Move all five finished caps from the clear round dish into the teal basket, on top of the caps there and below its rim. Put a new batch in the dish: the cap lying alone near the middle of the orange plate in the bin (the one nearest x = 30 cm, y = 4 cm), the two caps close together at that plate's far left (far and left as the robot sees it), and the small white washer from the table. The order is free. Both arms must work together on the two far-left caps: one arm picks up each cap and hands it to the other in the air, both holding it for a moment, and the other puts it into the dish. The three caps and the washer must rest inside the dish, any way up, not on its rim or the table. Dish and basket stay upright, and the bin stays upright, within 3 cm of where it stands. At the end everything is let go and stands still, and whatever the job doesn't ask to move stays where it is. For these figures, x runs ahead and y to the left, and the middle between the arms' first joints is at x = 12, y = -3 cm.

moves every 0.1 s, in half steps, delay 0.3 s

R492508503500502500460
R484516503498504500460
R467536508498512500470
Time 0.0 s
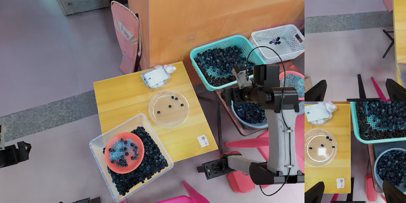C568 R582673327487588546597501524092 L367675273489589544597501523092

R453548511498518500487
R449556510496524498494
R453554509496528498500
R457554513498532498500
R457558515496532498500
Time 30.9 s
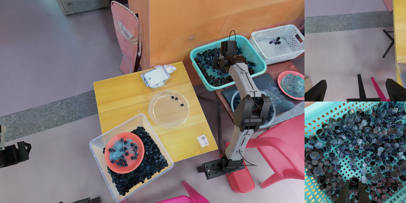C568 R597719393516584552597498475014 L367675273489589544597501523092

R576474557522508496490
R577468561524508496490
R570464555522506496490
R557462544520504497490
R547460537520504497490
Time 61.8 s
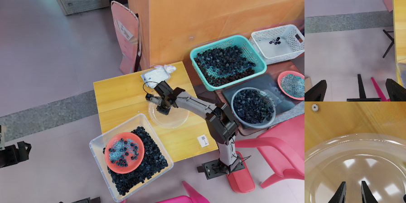C568 R512744339476596510539500592026 L367675273489589544597501523092

R540498531500486496500
R534500524500488496500
R534500522500490496500
R534498526500492496500
R536498525500494496500
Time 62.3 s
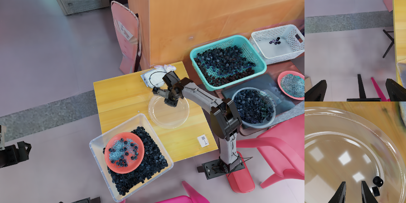C568 R521742346480598507532500595026 L367675273489589544597501523092

R530498520500494498500
R525498518502494498500
R523498516500494498500
R525500516
R525502516500496496500
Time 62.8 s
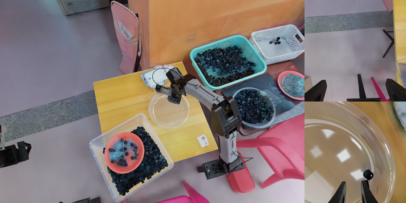C568 R526741349482598506529499596026 L367675273489589544597501523092

R525502514
R523500514
R519500511
R517500509
R513500507
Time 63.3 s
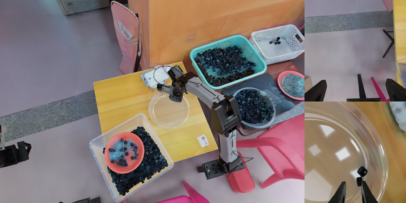C568 R528741351484598506528499596026 L367675273489589544597501523092

R512502505
R513500507
R512502505
R510502505
R506502502
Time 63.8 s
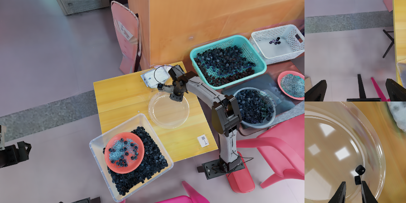C568 R529741352484598506527499596026 L367675273489589544597501523092

hold
hold
hold
R506506498
R510510495
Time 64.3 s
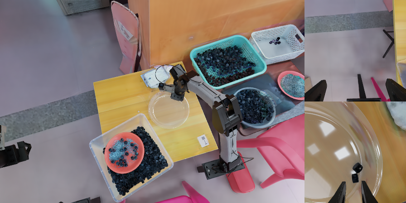C568 R530741352484598506527498596026 L367675273489589544597501523092

R516514493
R515520491
R511522489
R507522489
R505524488
R505526488
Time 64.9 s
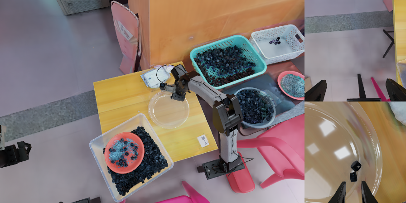C568 R532743353484599506527498596026 L367675273489589544597501523092

R505524486
R503522486
R503522486
R501522484
R499524484
